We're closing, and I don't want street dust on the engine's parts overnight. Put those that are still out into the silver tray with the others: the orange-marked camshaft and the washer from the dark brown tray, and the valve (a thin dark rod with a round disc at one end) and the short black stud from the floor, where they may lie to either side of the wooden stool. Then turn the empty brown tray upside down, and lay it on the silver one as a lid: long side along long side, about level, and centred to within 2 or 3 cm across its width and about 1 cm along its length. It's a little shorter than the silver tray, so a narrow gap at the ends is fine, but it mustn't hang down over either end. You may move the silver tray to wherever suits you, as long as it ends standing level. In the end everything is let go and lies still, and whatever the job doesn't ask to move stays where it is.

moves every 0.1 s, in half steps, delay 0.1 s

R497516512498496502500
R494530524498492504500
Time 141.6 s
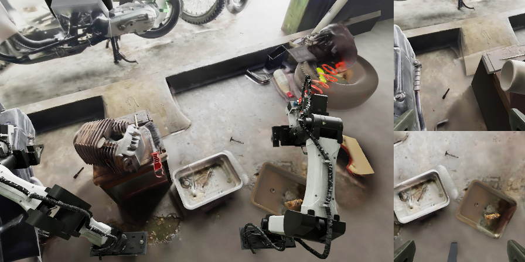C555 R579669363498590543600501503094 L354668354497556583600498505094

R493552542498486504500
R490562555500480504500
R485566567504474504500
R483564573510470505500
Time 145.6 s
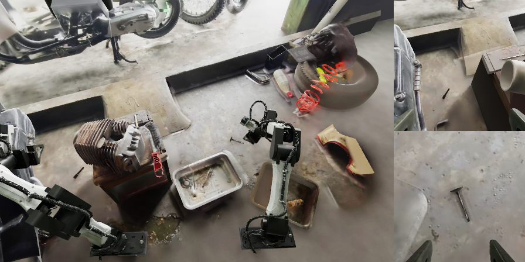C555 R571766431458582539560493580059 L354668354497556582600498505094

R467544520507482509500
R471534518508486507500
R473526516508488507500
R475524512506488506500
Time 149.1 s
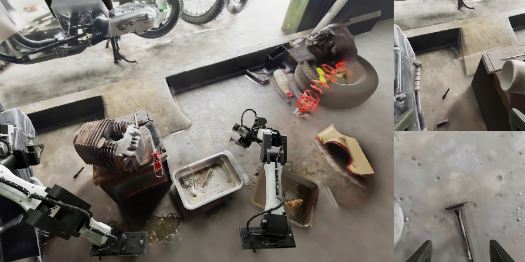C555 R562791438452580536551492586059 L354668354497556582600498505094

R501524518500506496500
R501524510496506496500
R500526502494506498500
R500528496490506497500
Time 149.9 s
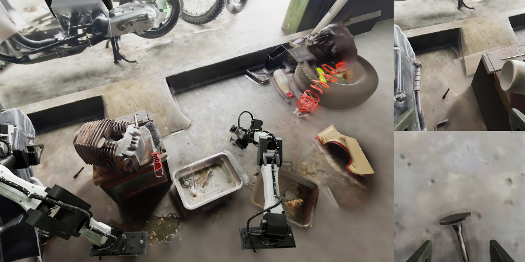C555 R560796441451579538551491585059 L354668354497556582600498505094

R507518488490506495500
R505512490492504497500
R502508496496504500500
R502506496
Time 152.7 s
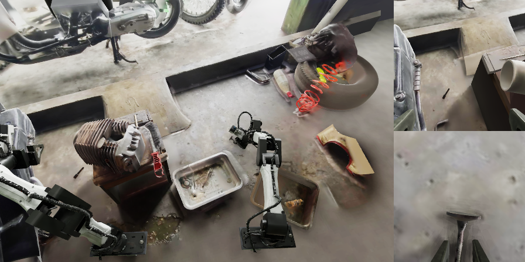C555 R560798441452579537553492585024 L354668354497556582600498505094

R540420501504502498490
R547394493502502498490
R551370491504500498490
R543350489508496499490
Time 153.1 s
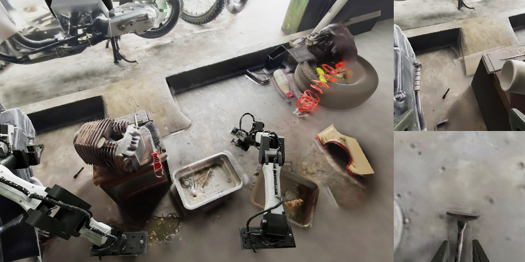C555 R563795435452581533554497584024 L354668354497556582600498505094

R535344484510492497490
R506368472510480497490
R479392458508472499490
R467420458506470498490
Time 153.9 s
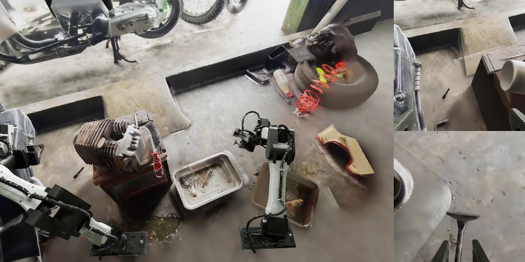C555 R561778418451584523536496593024 L354668354497556582600498505094

R446440444510458503490
R448444444510458503490
R446448438508458503490
R446452432508456501490
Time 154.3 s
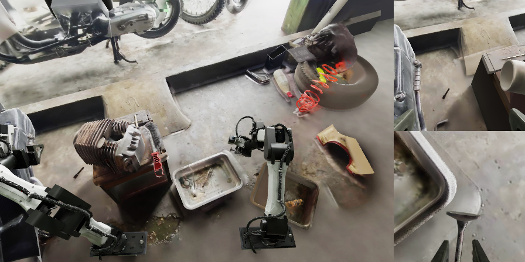C555 R554777410449585515521495598024 L354668354497556582600498505094

R454454437506460498490
R454454437506460498490
R454454437506458498490
R460458437504460498490
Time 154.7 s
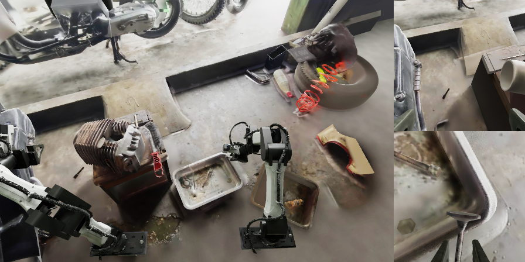C555 R546776397449586504499495600024 L354668354497556582600498505094

R458460435504460496490
R459462429504460496490
R460462431502462496490
R456468435506458498490
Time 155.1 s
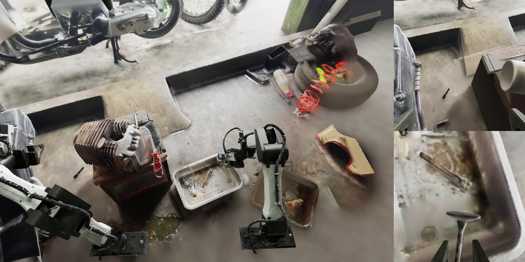C555 R539776387450587495482495598024 L354668354497556582600498505094

R452474439510456499490
R463476449510464499490
R471494456508468499490
R478508464506474498490
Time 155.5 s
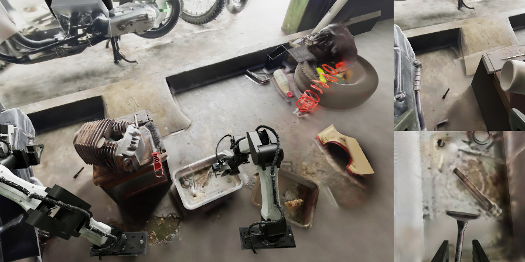C555 R532777375454587485463496593024 L354668354497556582600498505094

R481524461504476498490
R484522463500480498490
R485544461498482498490
R486556465498484498490
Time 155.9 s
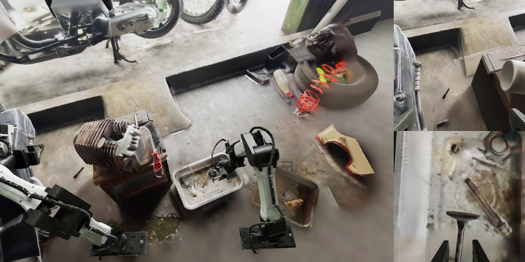C555 R528780371456588483454495588024 L354668354497556582600498505094

R492548471498488500490
R491540491502492500490
R489530513506496502490
R486528525508498503490
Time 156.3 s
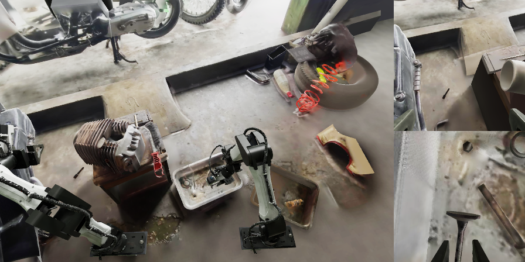C555 R526789367458589480449496586024 L354668354497556582600498505094

R486522527506500502490
R489516521
R491514513
R494514506
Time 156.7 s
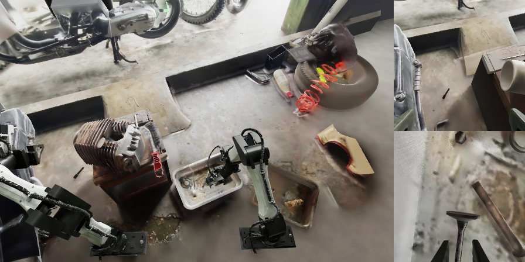C555 R525793369458589482449492586024 L354668354497556582600498505094

R496510504
R496506504
R496504506
R496502506
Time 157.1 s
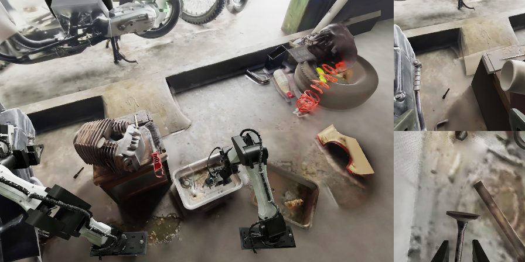C555 R525796369458589483449492585024 L354668354497556582600498505094

R496500504
R498498504498500502527
R498498504500500502527
R498498502498500502523
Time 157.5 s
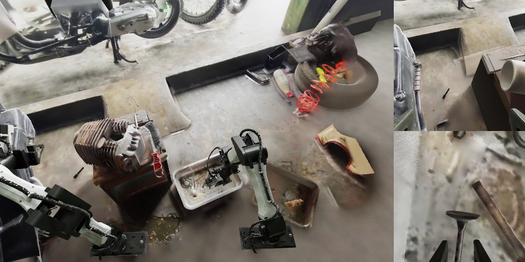C555 R524796370457589483449491585050 L354668354497556582600498505094

hold
hold
hold
R496496494496500504500
R495494488494500506500
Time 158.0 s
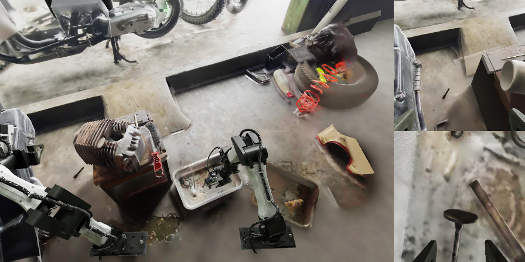C555 R524796370457589484449491585050 L354668354497556582600498505094

R497494484494500506500
R497494486494500506500
R497494486494500506500
R497494486494500506500
R495494486494500506500
R495494486494500506500
R497496486494500504500
R499496486494500504500
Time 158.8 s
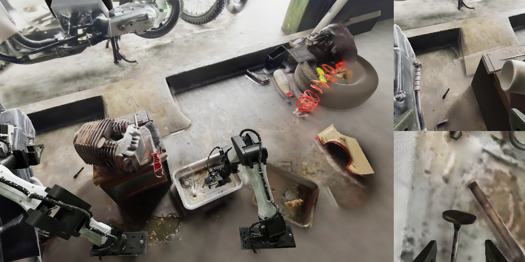C555 R524796370457589483449491585050 L354668354497556582600498505094

R499496486494500504500
R499496486494500504500
R499496486494500504500
R499496486494500502500
R501498486
R501498486
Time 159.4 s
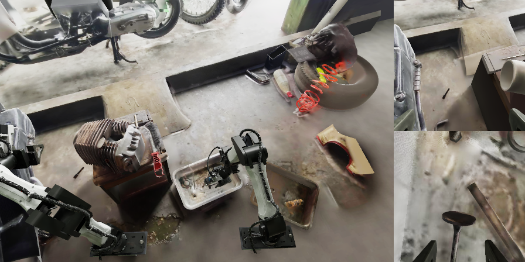C555 R523796370456588483449491585050 L354668354497556582600498505094

R501498486
R501498486
R503480482492500501500
R503462478492500499500
R503446480492500499500
R501430492
R496408506504500500500
R498398504508502497500
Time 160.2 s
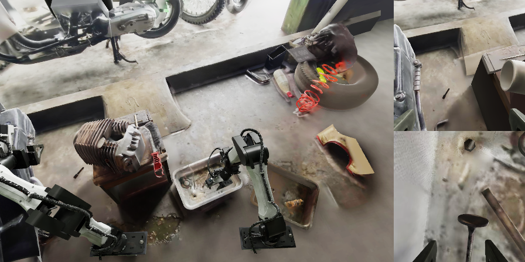C555 R524791367457588479449495586050 L354668354497556582600498505094

R493402491515504493500
R487410485521506487500
R484432467529510480495
R482446465538514476495
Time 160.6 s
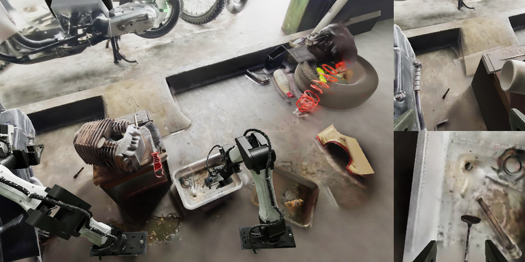C555 R523779361458589482449493586049 L354668354497556582600498505094

R482458463546520475492
R480462473554526476495
R483468509547524483500
R483466517551526487495
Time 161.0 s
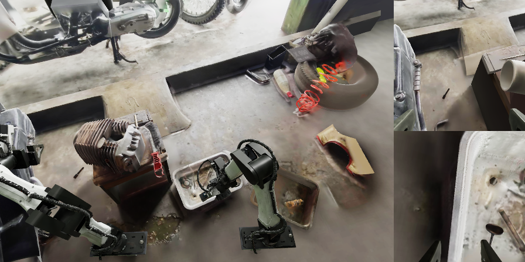C555 R521774344471596492448491585041 L354668354497556582600498505094

R483466519551528489495
R487466511547526489500
R484470507545522493500
R487474521546524495500
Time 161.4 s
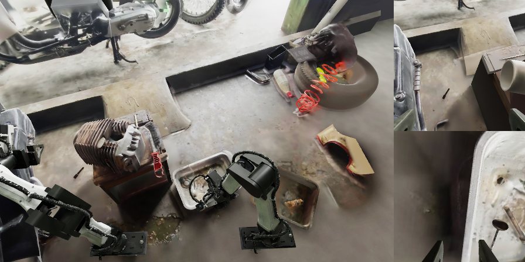C555 R520773338480598507451484586037 L354668354497556582600498505094

R489476519544524497500
R486474527538520501500
R482476535536520504500
R482478537532518506500
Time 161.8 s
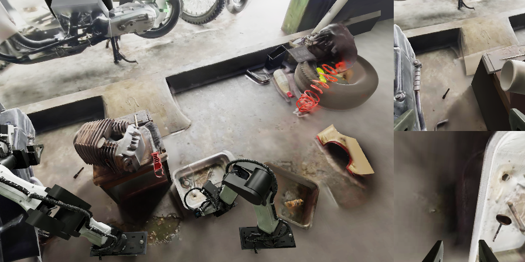C555 R520774333487598517454478586037 L354668354497556582600498505094

R482482531530514506500
R484486525528512506500
R484490529524510506500
R482494531522510507500
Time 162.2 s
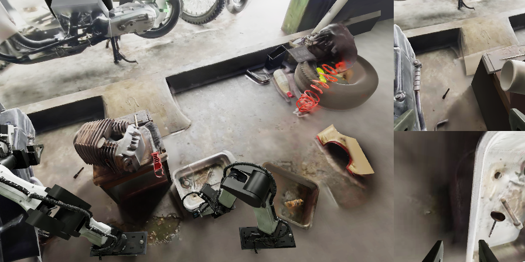C555 R518773334487596524457473586037 L354668354497556582600498505094

R480494535520508507500
R480490535520508507500
R478486535520506507500
R478482535520506507500
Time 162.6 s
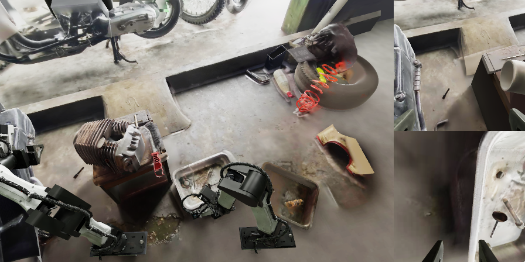C555 R519775333488596525458472586037 L354668354497556582600498505094

R480482535518506507500
R480482535518506507500
R480482535518506507500
R480482535518506507500
R480482535518506507500
R480482535518506507500
R480484531516504507500
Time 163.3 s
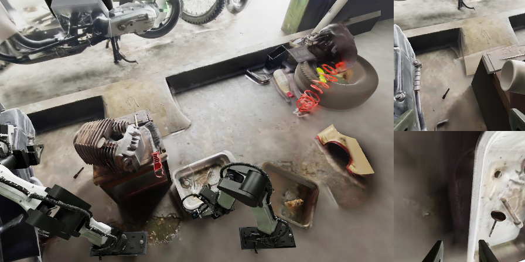C555 R518775334488595527459470586037 L354668354497556582600498505094

R484486523512504507500
R489490515508502505500
R493492510506502504500
R493494508
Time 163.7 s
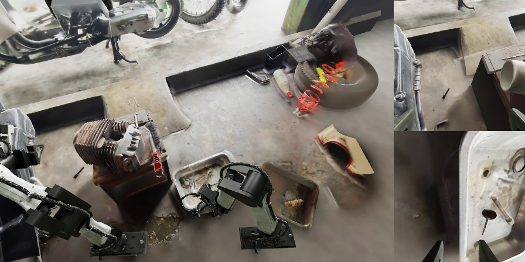C555 R517774337487594532460466585037 L354668354497556582600498505094

R494494506
R496494504
R498496504
R498496504
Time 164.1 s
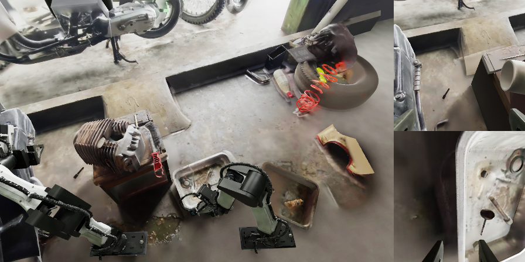C555 R516773337486593533461465585037 L354668354497556582600498505094

R498496502
R498496502
R498496502
R498496502
R498496502
R498496502
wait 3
R487508517500500504500
R472518532501500508500
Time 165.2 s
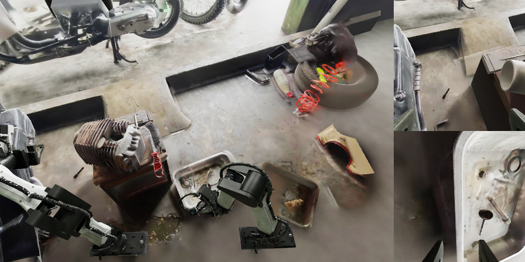C555 R516773338486593533461464585037 L354668354497556582600498505094

R470548536499498508500
R476574532497496508500
R487566519496494504500
R485556515496494506500
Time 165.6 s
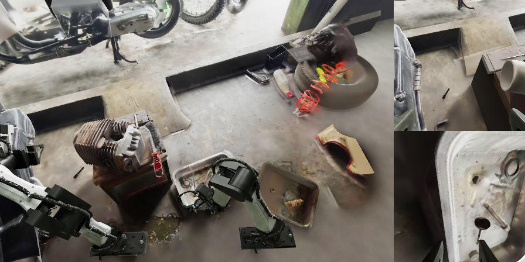C555 R513780342485592535464462585037 L354668354497556582600498505094

R477546518497492508500
R479538515497494508500
R487538509496494504500
R490536505496492504500
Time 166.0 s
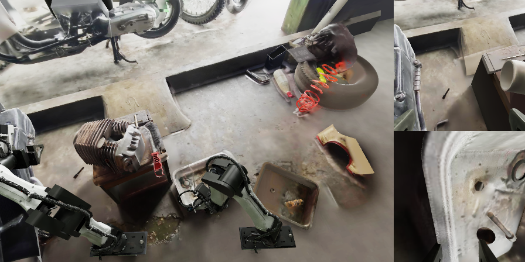C555 R511786345484592536464461585037 L354668354497556582600498505094

R492532505496494502500
R496528502494494502500
R498524500494494502500
R498522498494494502500
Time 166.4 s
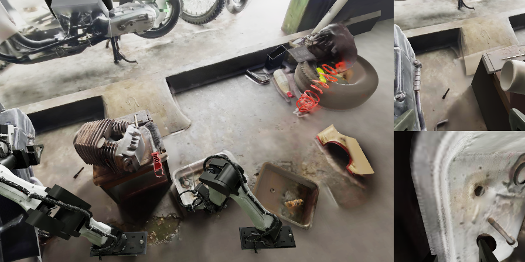C555 R510789346483592536464460584037 L354668354497556582600498505094

R500520496494494502500
R500516496494494502464
R500516496494494502464
R500514500496496500485
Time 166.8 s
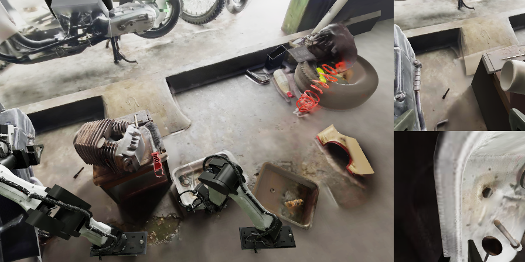C555 R510790346482592535463461584011 L354668354497556582600498505094

R498508502498496502493
R498508502498496502493
R498508502498496502493
R504510498498496500493
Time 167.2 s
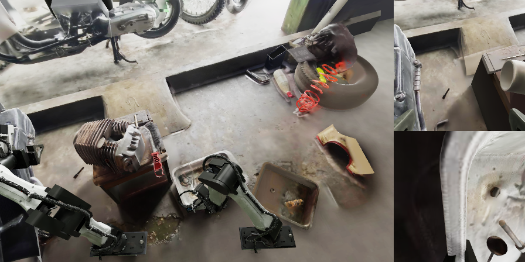C555 R510791346482592534463461585008 L354668354497556582600498505094

R508510495496496498493
R513512491498496496493
R517512487498496494493
R521512481497496492493
R523514480497496492493
R525514482497498492493
R525514484497498492493
R523514484497498492493
R523514484497498492493
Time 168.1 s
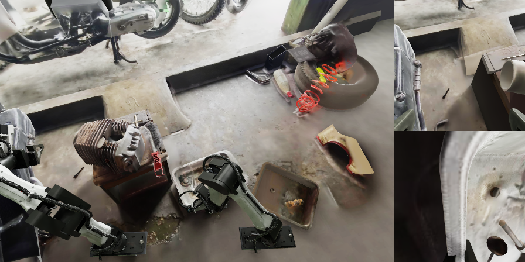C555 R511791345482592534463461584008 L354668354497556582600498505094

R523514485497498492493
R523512485497498492493
R523514484497498492493
R523514485497498492493
R523514485497498492493
R523512485497498492493
R523514485497498492493
R523514485497498492493
R523514485497498492493
R521510489497500492493
R516506493495500492493
R512500499492502495493
R508498505490504497493
R502490506490504497493
R497484512490504499494
R499480514490506499494
R495474518492508499494
R492470526494510502494
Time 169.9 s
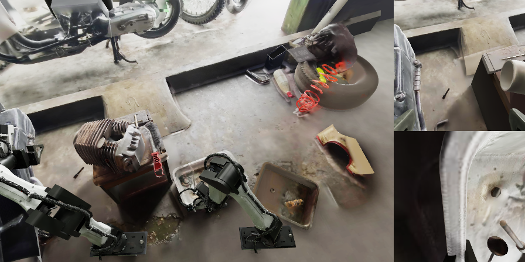C555 R511790346484594531463465586007 L354668354497556582600498505094

R490468531494514504494
R497470544500520502494
R502470554504526500494
R506476557504528500494
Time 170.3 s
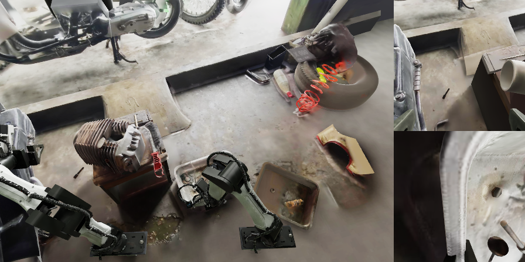C555 R512789348486595529466468589007 L354668354497556582600498505094

R512482557504532498494
R516488557502534496494
R520494557502534496494
R520496557504532494494
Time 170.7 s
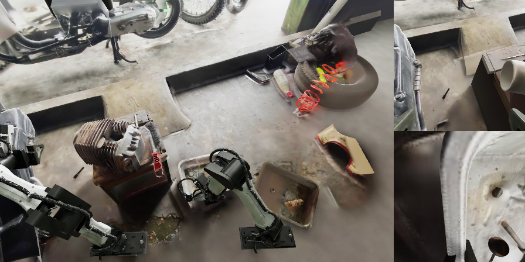C555 R513789354490595528477470592007 L354668354497556582600498505094

R520498557504532494494
R516502555508530497494
R515504551510526497494
R513504541510522497494
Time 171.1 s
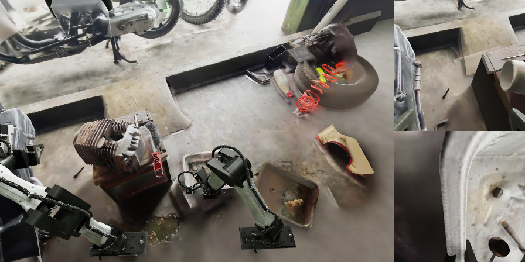C555 R514789360493595530488470595007 L354668354497556582600498505094

R508504537510518497494
R506506536512516499494
R503508538514516499494
R504506534514514501494
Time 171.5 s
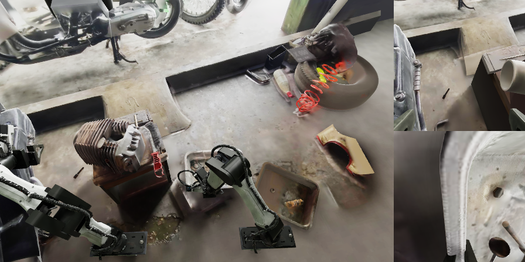C555 R514790362495595532492468594007 L354668354497556582600498505094

R504508532514514501494
R502510532514514501494
R502510526512512501494
R500500500500500500494
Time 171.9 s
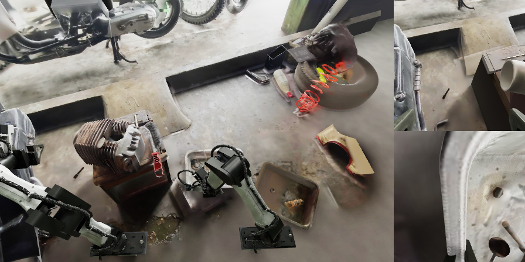C555 R514791363496594533494466594007 L354668354497556582600498505094

R500500500
hold
hold
hold
hold
R500500500
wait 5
R500500500500500500536
R500500500500500500536
R500500498500500500525
hold
hold
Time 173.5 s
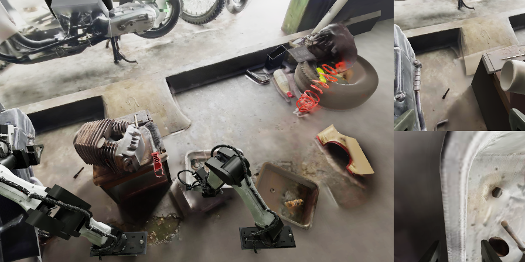C555 R514791363495594534494466594042 L354668354497556582600498505094

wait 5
R507492488498500498500
R513484479496500494500
R512464475496500494500
R503440480
R505418480502504498500
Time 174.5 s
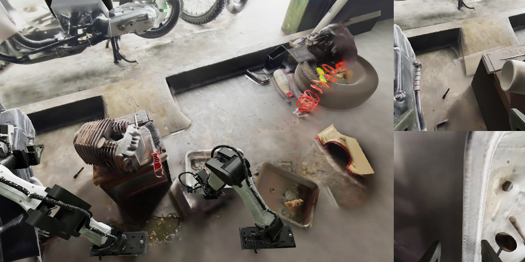C555 R516789360497595532493468594042 L354668354497556582600498505094

R514412475500510500500
R542426475496522498500
R562440478494534498500
R577462483492544497500
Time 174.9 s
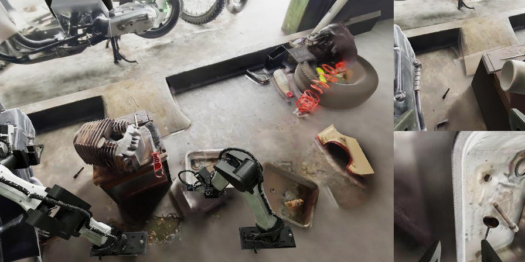C555 R517777358495594534497466594042 L354668354497556582600498505094

R585478486492552499500
R583486489494558504500
R577488491494558506500
R569488493493558510500
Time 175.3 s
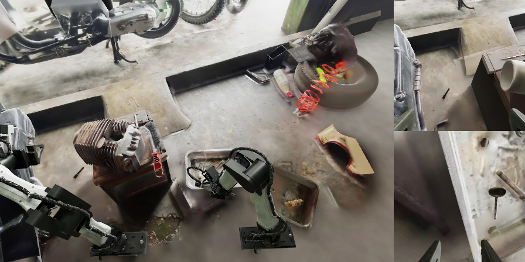C555 R530774355502595531522470593042 L354668354497556582600498505094

R565488494493558512500
R565490488493558512505
R565490484491558511505
R565490484491558511500
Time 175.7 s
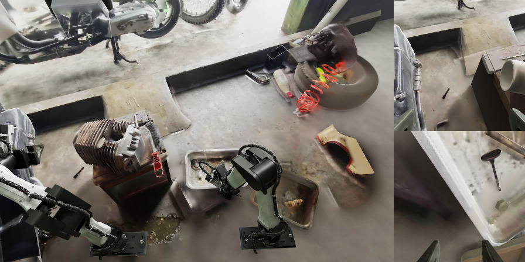C555 R539774355506596528545472585045 L354668354497556582600498505094

R563490486491558511500
R561490482491558511500
R561492480491556511500
R562492478491556513505
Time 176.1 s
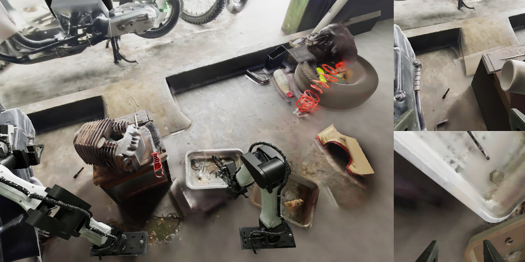C555 R550773354510596525569475568046 L354668354497556582600498505094

R559492480491556513505
R557492480491556513505
R555492480491556513500
R556492478491556513500
